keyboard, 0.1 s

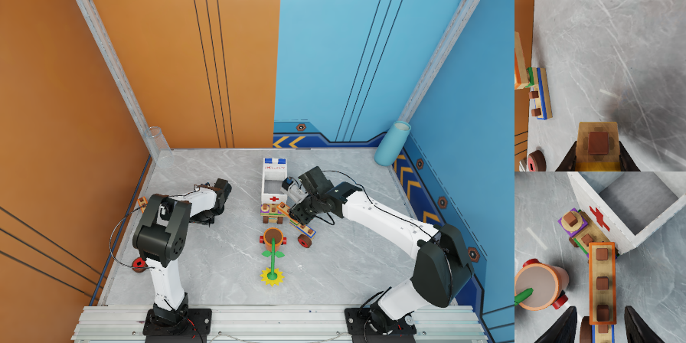R 128 730 442, -35 87 35, 68 -2 73, 45. L -260 832 476, -63 75 20, 77 61 17, 30. Camera 871, -1 76 65, 100 1 0

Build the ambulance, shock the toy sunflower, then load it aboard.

L> a4 w3 i5 q4 x30
